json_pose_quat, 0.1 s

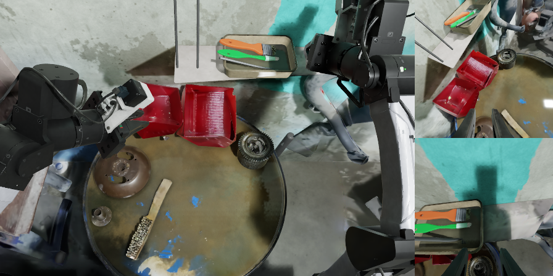R 468 -276 378, 79 11 -61, -1 -98 -19, 38. L 313 85 349, 50 -65 -57, -85 -47 -22, 20. Camera -3 -22 855, 48 -4 -88, -1 -100 3
{"right": {"position": [0.468, -0.276, 0.378], "rotation": [0.085, -0.896, 0.047, -0.434], "gripper": 0.038}, "left": {"position": [0.313, 0.085, 0.349], "rotation": [0.145, 0.734, -0.495, 0.442], "gripper": 0.020}}

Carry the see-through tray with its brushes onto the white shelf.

{"right": {"position": [0.470, -0.277, 0.375], "rotation": [0.084, -0.897, 0.048, -0.431]}, "left": {"rotation": [0.145, 0.735, -0.495, 0.441]}}
